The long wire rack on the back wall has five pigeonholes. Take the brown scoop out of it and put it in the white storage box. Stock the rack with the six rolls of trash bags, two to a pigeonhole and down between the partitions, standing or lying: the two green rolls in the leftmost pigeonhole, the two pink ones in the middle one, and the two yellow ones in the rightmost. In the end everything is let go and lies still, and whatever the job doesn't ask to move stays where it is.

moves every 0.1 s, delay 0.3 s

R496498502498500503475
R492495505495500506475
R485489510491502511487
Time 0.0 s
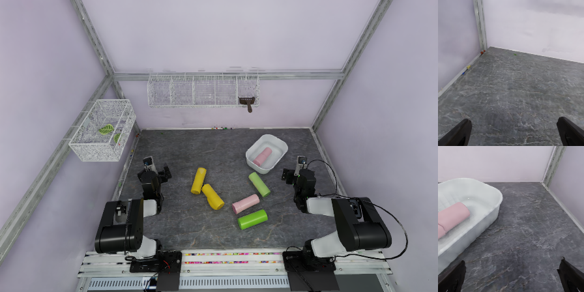C551 R593700379519537591598492483092 L418696379477528593596493525093

R478480515488503515500
R472479515485504518500
R474486510481506519500
R475496505477508518500
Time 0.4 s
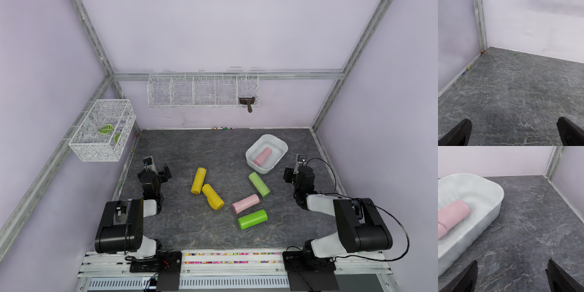C551 R591699382517544588598496483068 L418696379477528593596493525093

R475501502474509517500
R473507502473510516500
R473510501472511515500
R474512500472512514500
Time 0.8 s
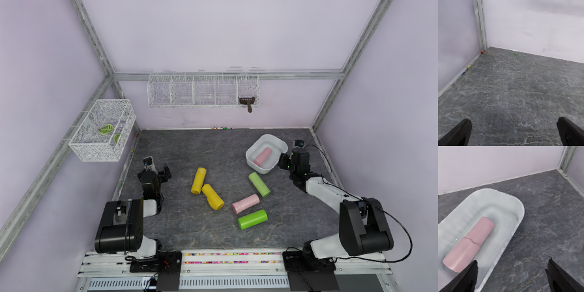C551 R581689390511556582597511479068 L418696379477528593596493525093

R474511500472513513500
R473513500473514511500
R472514499473515509500
R474516497474515507500
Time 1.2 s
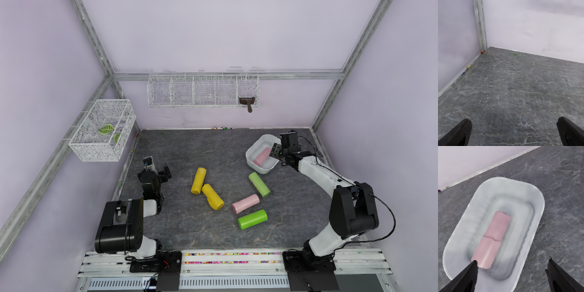C551 R571688396507576565592521466068 L418697379477528593596493525093

R478516495476515505500
R484515492479514503500
R492512488484510501500
R494510487486508500500
